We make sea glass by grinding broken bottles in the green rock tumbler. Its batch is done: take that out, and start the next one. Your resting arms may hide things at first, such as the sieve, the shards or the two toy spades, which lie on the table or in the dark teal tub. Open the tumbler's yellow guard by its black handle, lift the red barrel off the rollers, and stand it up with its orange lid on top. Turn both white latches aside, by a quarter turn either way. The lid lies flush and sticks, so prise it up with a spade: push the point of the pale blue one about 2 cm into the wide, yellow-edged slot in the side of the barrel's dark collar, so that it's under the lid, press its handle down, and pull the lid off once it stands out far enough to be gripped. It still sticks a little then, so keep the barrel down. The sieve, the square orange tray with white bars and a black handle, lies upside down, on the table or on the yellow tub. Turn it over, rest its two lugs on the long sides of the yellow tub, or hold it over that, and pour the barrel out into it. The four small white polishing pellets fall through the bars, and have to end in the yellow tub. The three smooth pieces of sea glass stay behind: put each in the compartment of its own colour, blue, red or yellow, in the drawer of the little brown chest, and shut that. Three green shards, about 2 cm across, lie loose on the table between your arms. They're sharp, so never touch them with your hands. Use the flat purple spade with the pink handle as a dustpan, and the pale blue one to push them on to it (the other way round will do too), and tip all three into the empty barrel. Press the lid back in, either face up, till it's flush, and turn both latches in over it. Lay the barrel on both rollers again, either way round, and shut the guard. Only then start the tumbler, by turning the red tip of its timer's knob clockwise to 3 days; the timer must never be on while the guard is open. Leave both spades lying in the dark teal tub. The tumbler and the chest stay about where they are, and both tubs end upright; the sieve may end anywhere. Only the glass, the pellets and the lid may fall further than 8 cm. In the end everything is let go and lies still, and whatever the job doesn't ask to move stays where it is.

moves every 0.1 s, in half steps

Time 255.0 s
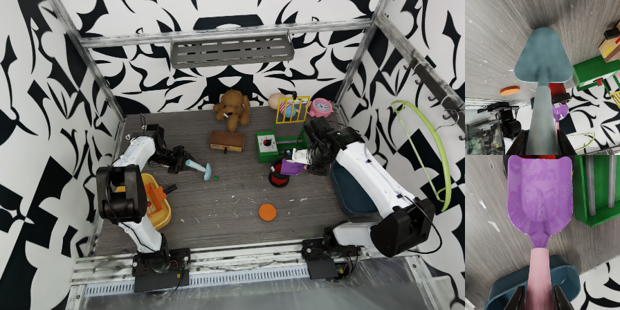C557 R572689363508596527521472594023 L465701369574567507518470594023

R505462514502508472490
R503462516502506472490
R507470513504506478490
R513476509507506484490
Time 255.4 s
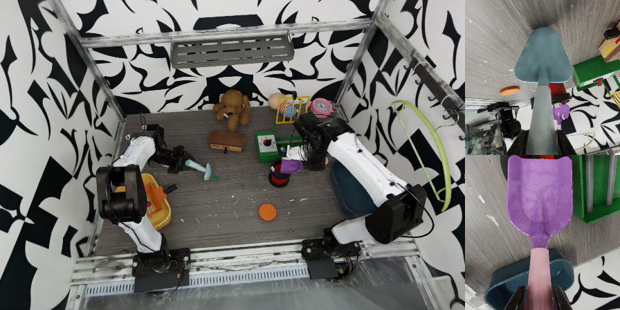C557 R570686364516596524518473595023 L465701369574567507518470594023

R516480507509506489490
R513480509509504491490
R511480511511504491490
R509478513511504491490
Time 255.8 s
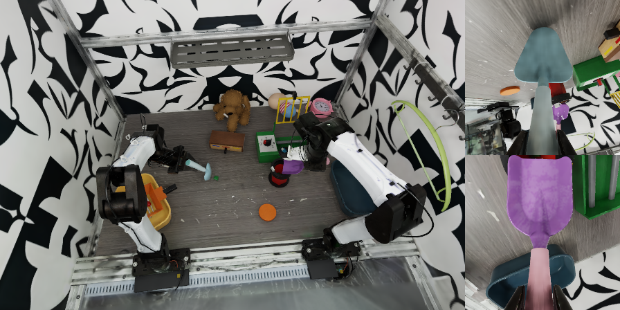C557 R571686364519595524519473594023 L465701369574567507518470594023

R507482513511502493490
R503486510508502497490
R504496504
R500496504
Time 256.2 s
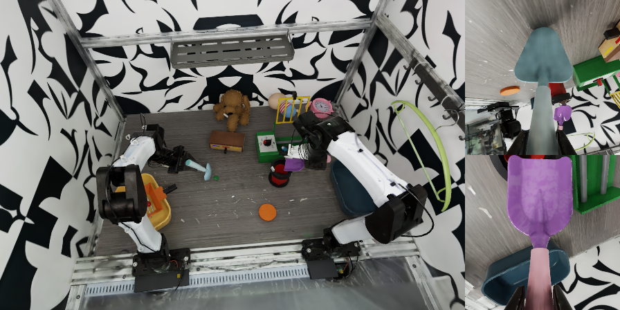C557 R572684365521594527519469593023 L465701369574567507518470594023

hold
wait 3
R498496502503496510490
R496492500505492520490
R496488498506488530490
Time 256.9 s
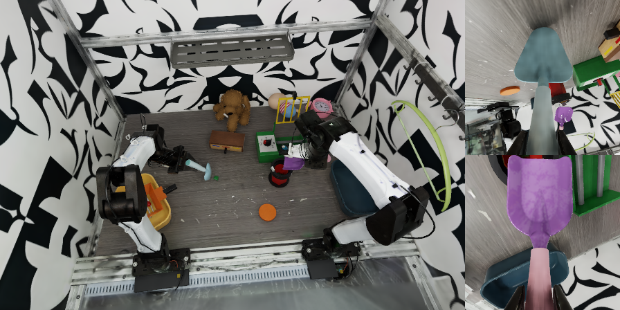C557 R572682365517594529520468592023 L465701369574567507518470594023

R496490496505484536490
R490498495503482536490
R480504497501478538490
R448510500496478534490
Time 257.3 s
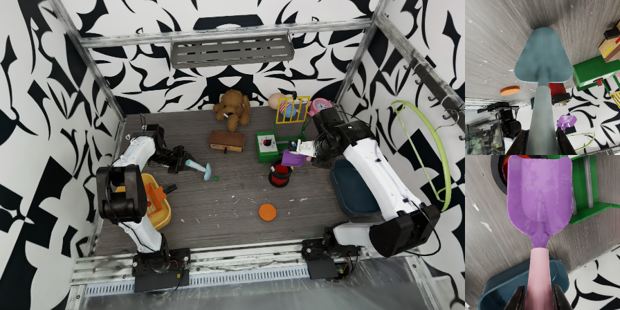C557 R573680365500594533523467592023 L465701369574567507518470594023

R420512502490482527490
R398514503486484525490
R421510504489490519490
R427502507489498519490
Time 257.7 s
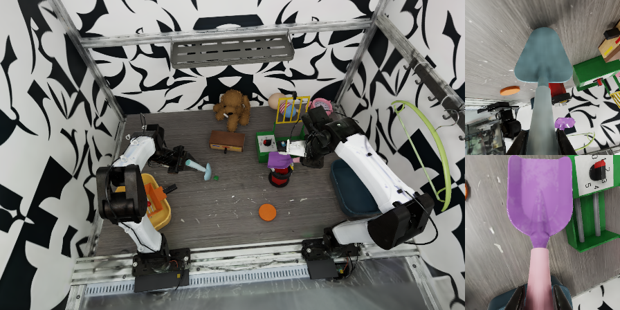C557 R561681366490595528517474595023 L465701369574567507518470594023

R423496507487500517490
R403496507483498519490
R424504501483500515490
R428510497481502515490
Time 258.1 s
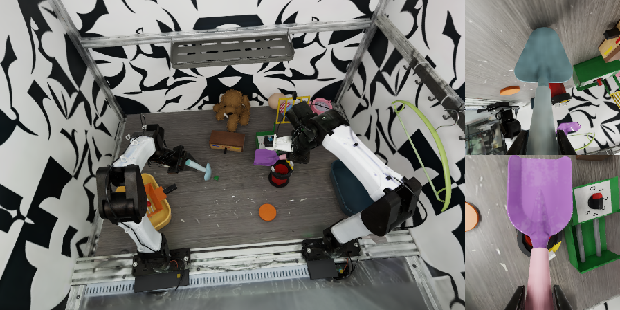C557 R549680368484596524517479596023 L465701369574567507518470594023

R424514495481502515490
R408514497479500517490
R426516497483500513490
R436532499483500513490
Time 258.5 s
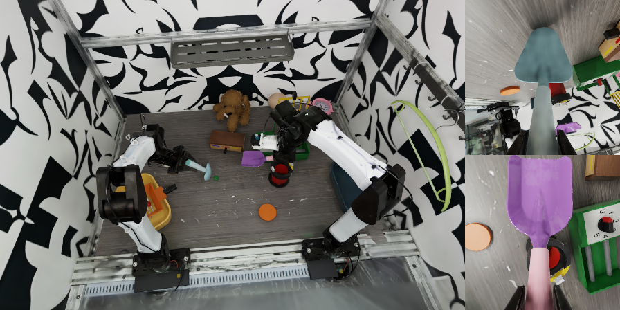C557 R537682368480596517517487598023 L465701369574567507518470594023

R440548500485500513490
R430562503485500515490
R442558500487498513490
R452572499487498511490
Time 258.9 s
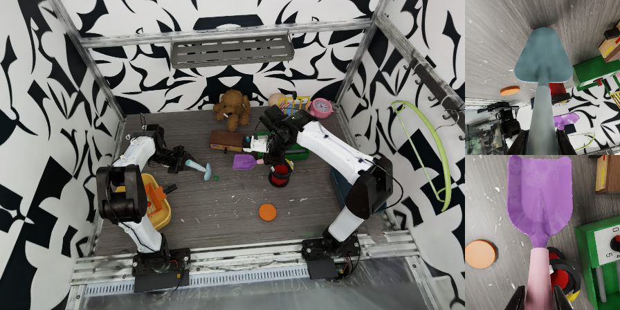C557 R529689369476596513517491598023 L465701369574567507518470594023

R458580499489500509490
R458594499489498509490
R462578499489498507490
R464578501491498509490
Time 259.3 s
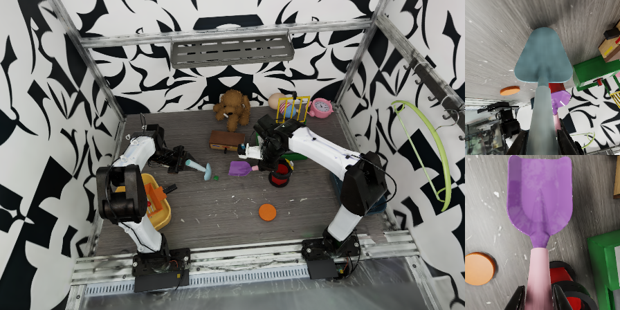C557 R525700369475596509517495598023 L465701369574567507518470594023

R464576501493498512490
R468584498491498509490
R474570496491498507490
R474560498493498508490
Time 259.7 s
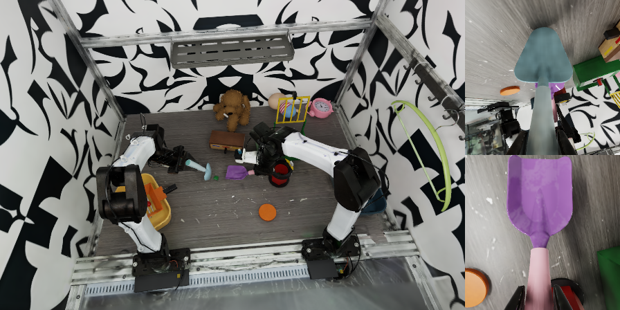C557 R522710370474596508518497598023 L465701369574567507518470594023

R476550496495498508490
R478548492493498508490
R483548491492498505490
R485544491492498505490
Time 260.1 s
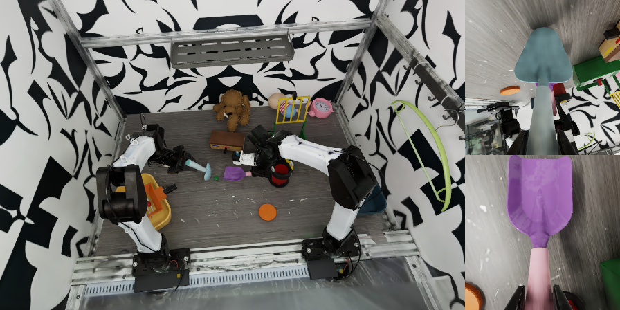C557 R520714371472596509518496598023 L465701369574567507518470594023

R487540489492498503490
R489536487492498503490
R491536485492498503490
R491538487492498503490
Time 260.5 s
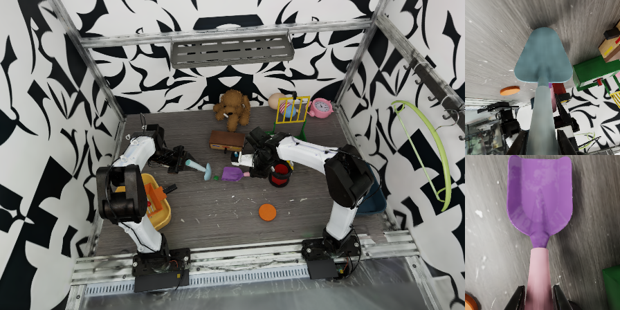C557 R518717372471595509518496598023 L465701369574567507518470594023

R491540485492498501490
R491536485492498501490
R495530484492498501490
R499526486492498501490
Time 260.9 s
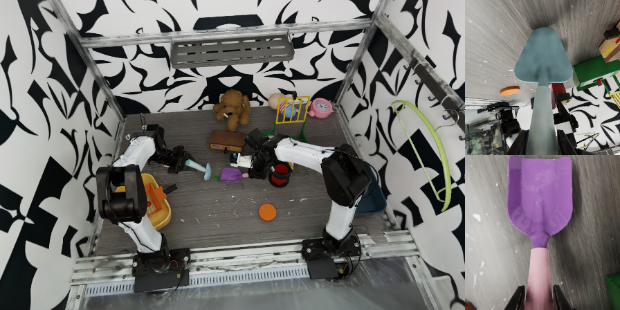C557 R517718372471595509518496598023 L465701369574567507518470594023

R501524486492498501490
R501524486492498501490
R503526484490498501490
R503522486492498499490
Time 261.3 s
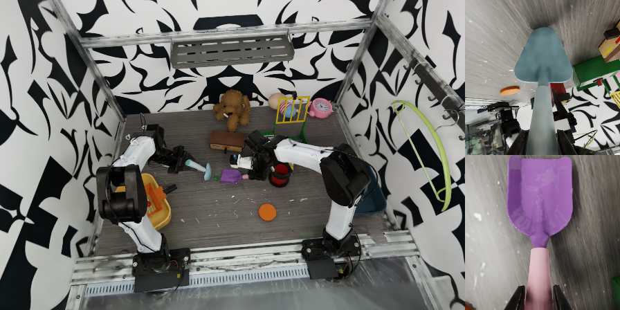C557 R517721370471595507517498598023 L465701369574567507518470594023

R501512492
hold
hold
hold
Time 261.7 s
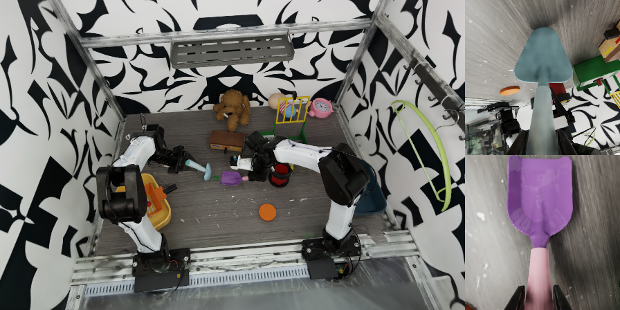C557 R517721370470595506517499599023 L465701369574567507518470594023

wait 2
R502506500
R504512500
R504512502
R504508502
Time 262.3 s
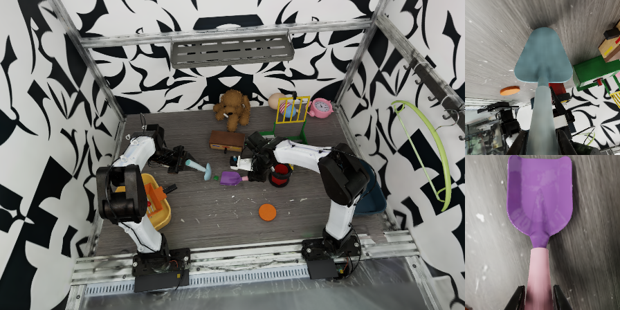C557 R517722370469595506517499599023 L465701369574567507518470594023

R504506500
R504506498
R506506498 L510498497
R506506498 L520498495502498502490
R506506498 L530496494
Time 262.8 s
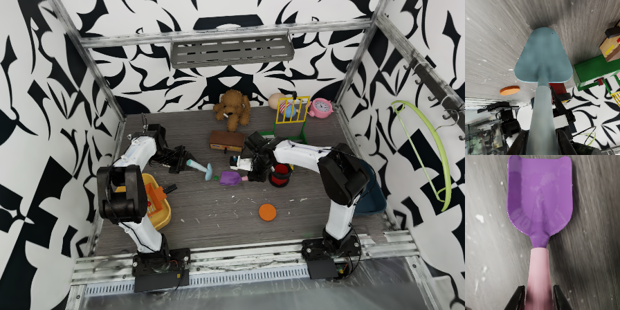C557 R517722370469595506517499599023 L467701369574567507519470594023

R504506496 L535498492
R506506498 L533496492
R506506498 L530494494
R506506498 L528492494
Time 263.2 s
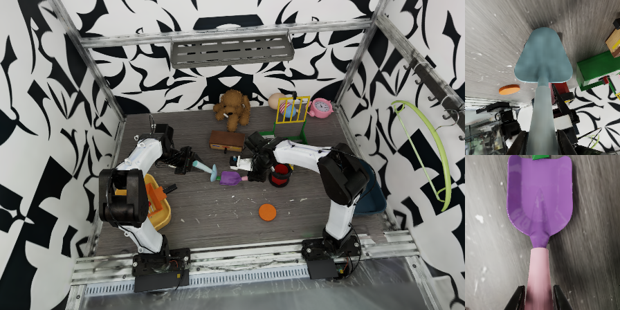C557 R517722370469595506517499599023 L472701368573568506519471594023

R504504496 L526490496
R504504498 L522490498
R504502498 L514490499504496496490
R504502498 L514490499504496496490
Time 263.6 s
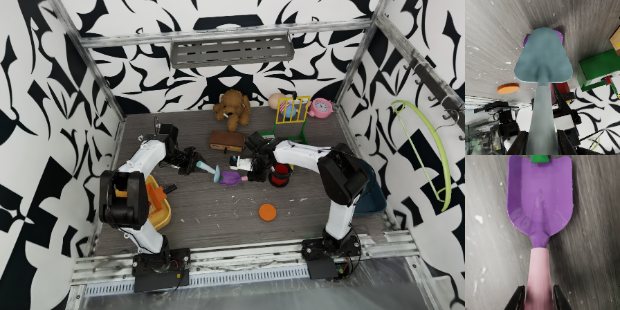C557 R516722370469595506516499599023 L475701367572569506519472594023

R504502498 L516490497504498496490
R504502498 L520488495
R504502498 L520488497504498496490
R504502498 L514488499504498496490
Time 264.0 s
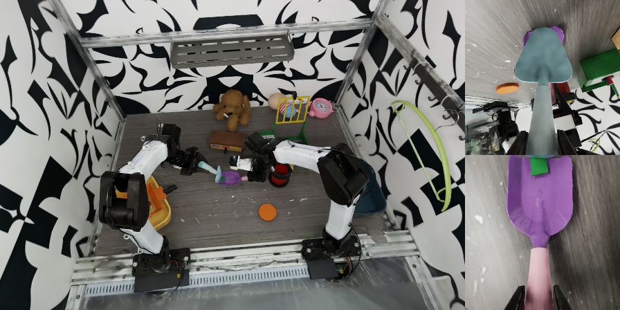C557 R517722370469595506516499599023 L477700367571570506518473594023

R504502498 L512488499504498494490
L510490499505500492490
L510490499507500492490
L510490497507502492490
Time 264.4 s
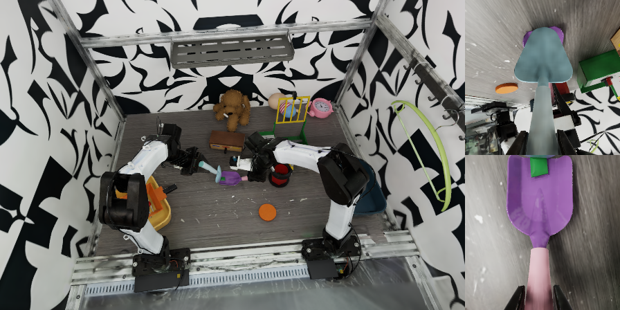C557 R517722370469595506516499599023 L477700367571570507518473595023

L510490497507502492490
L510490499504502494490
L510488501504502494490
L510490501502502494490
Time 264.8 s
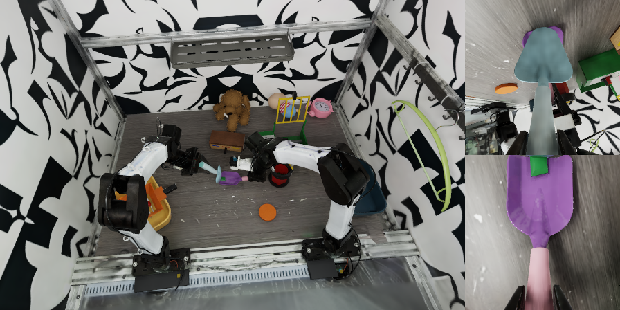C557 R517723370470595506516499599023 L477700366571570508517472594023

L508490501502502494490
L506490500
L504490500
L504492498
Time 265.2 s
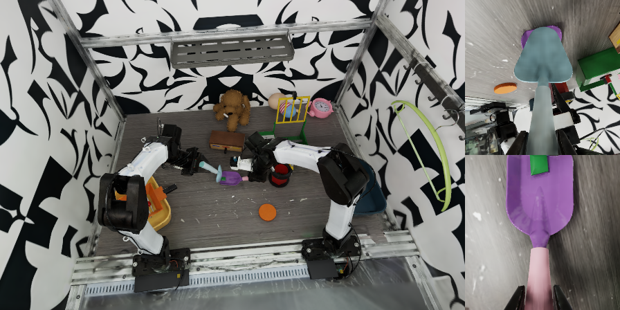C557 R517723370470595506517499599023 L478700367572569508517471594023

L504492498
L502496498
L492504501
L488508503500496506490
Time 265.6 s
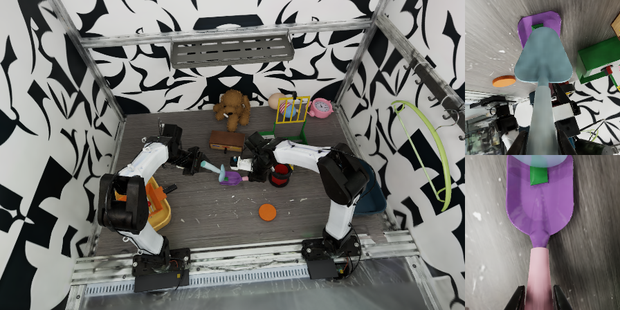C557 R517723370470595506517499599023 L480698366575565507518470594023

L490508503500498506490
L473484506500498506490
L455460509500498506490
L455456511502498506490
L464466497509504517490
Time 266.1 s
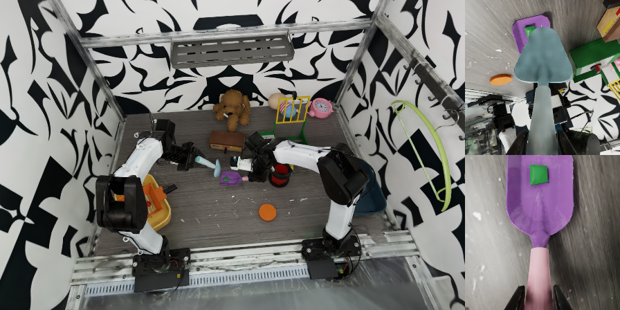C557 R517723370470595506517499599023 L475693368574566510516468593023

L473482478512510529490
R496494500503500514490 L482492467519512539490
R496488502506500527490 L490496469527512548490
R498468494508500533490 L496502470531512550490
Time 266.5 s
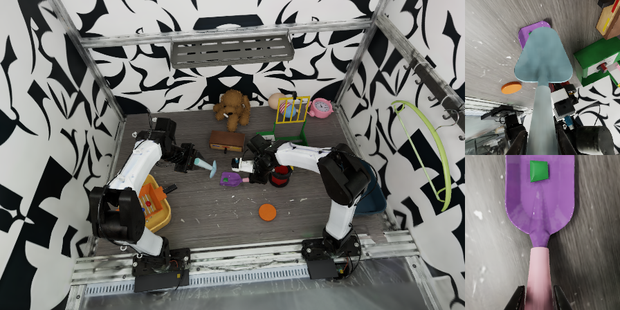C557 R519725368467594505517501598023 L475689363564575513527462588023

R499440492512500535490 L494512470528510552490
R495408488514500529490 L487518479526506552490
R493386487518502525490 L485516489527504550490
R491384491517502521490 L482512499523502542490
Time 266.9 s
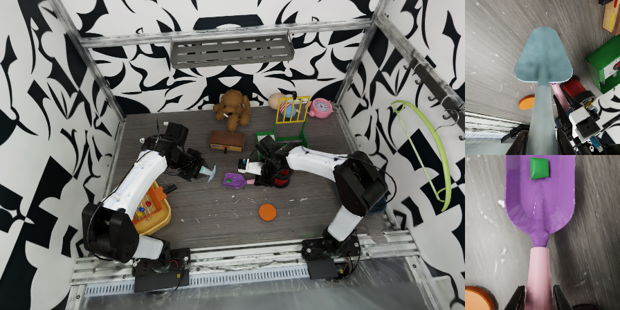C557 R522718364461592506518501598023 L477690356549585518543458580023

R501390482515504517490 L482512499523500540490
R512398477511506515490 L484510499525500542490
R512404477511506513490 L486508497525500540490
R522404475511506513490 L486504499527500538490
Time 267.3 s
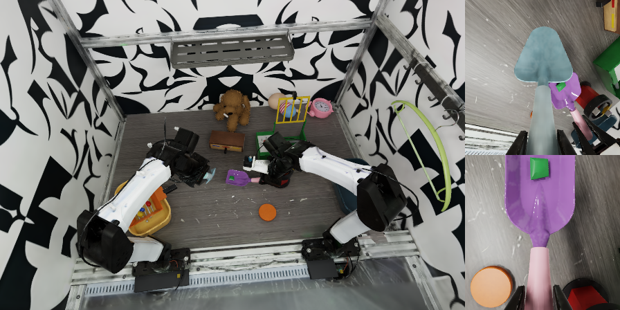C557 R527707359459591509520500598023 L478690352537590525554458573023

R532410474511508511490 L484504501527498540490
R532416478513508511490 L484506505525498538490
R545424483515510511490 L486504503527498538490
R559434486515512509490 L482504503529498540490
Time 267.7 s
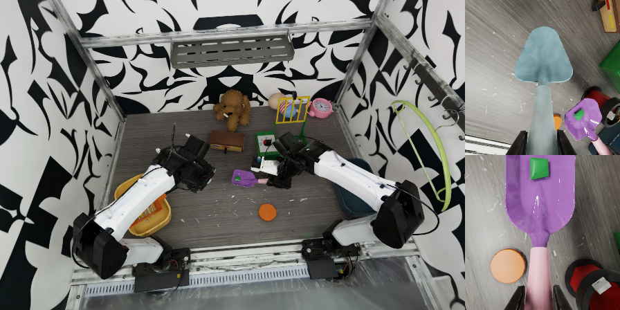C557 R533698353458590511522498598023 L479691349524591532564460565023

R561446490515514509490 L482502503529496538490
R565456493516510507490 L482498505531496538490
R568466497518508507490 L480500505531496540490
R564472501518506507490 L480500505529496538490
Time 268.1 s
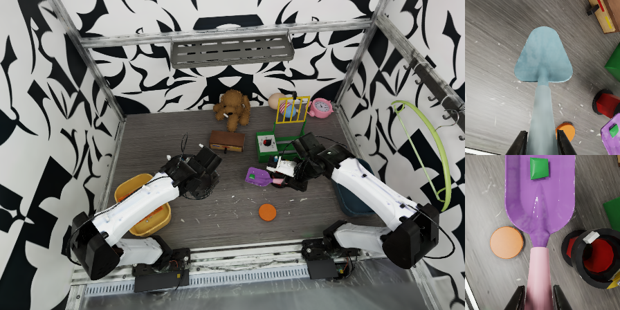C557 R547695350460590517531496595023 L481691346513590541573463557023

R564474499519504509490 L480500505531496538490
R564472501519502509490 L478502502531496540490
R558474502519500509490 L478502500531496540490
R557478510521498510490 L478508502531496540490
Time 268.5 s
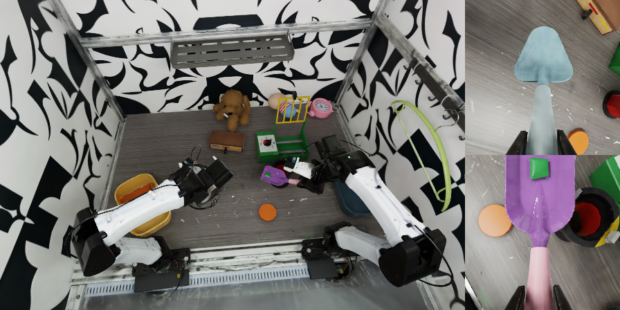C557 R560695349462590522538494592023 L482692342504586551581468549023

R559486514522496508490 L478514502533496542490
R555486520522496508490 L478518502531494542490
R552488530522494506490 L480524503533496544490
R551490542524492506490 L480528503535496545490
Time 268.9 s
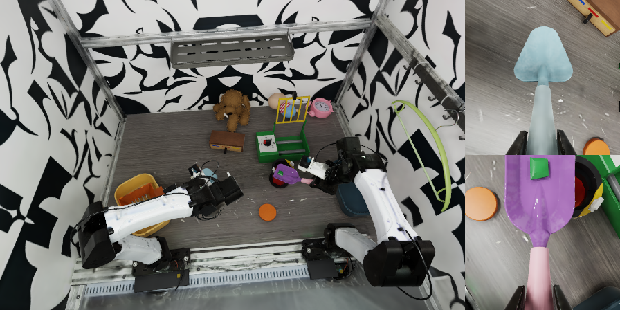C557 R572696351463589526543492590023 L482697339493580559587476543023

R547492545522492506490 L480526505535498541490
R544494555524492504490 L484538505537498541490
R540492565524492504490 L488550505541500539490
R535486567528494502490 L492552505539502537490
